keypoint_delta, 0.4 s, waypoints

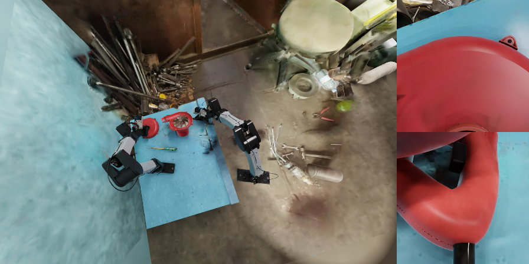R -75 851 320, -87 48 -5, 0 11 99, 12. L -457 839 255, 5 79 62, 99 1 -10, 41. Camera 885, -7 97 24, 100 7 0

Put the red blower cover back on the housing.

R500498501500501514500499490 L497457504454495512535495503
